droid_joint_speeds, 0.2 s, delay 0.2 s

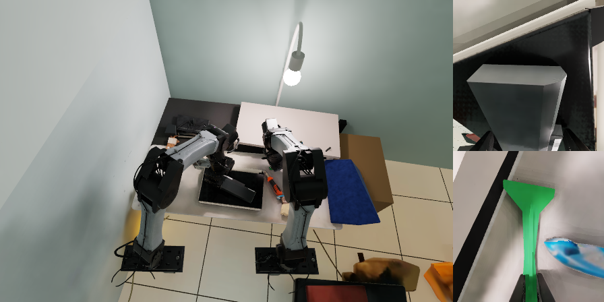R joints 7 111 72 -47 14 74, 362 -229 17, 9 -23 -97, -93 -37 0, 13. L joints -34 117 88 -67 13 -98, 276 -5 51, -20 -13 -97, 88 -45 -13, 69. Camera -121 -34 931, 51 2 -86, 2 -100 -1

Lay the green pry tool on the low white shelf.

[0.00, -0.09, 0.07, -0.14, 0.00, 0.00, 1.00, 0.10, -0.08, 0.27, -0.29, -0.16, 0.34, 0.26]
